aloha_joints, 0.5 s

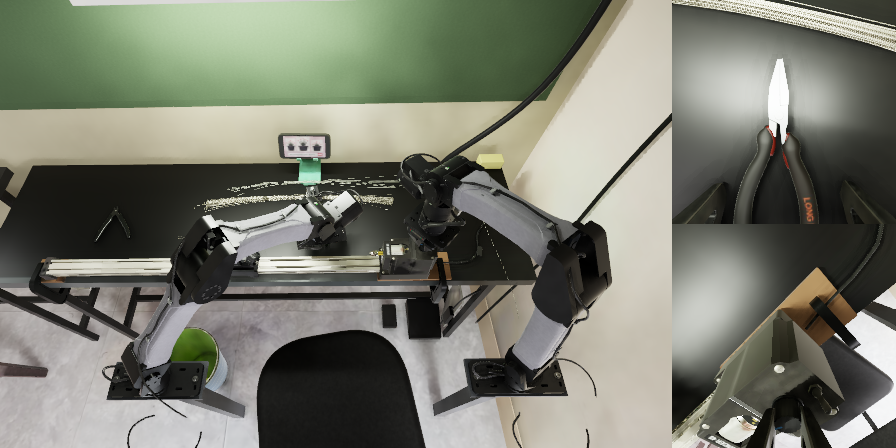R joints 35 102 89 -76 1 80, 269 -209 127, 0 -1 -100, -71 -71 1, 18. L joints -52 136 109 -50 -24 -62, 368 43 14, 46 10 -88, 21 -98 0, 81. Camera -141 -15 909, 51 1 -86, -1 -100 -2
[-0.912, 2.366, 1.904, -0.873, -0.425, -1.079, 0.88, 0.608, 1.786, 1.555, -1.333, 0.017, 1.391, 0.20]

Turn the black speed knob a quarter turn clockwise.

[-0.912, 2.375, 1.902, -0.881, -0.424, -1.079, 0.79, 0.607, 1.791, 1.558, -1.339, 0.010, 1.416, 0.36]
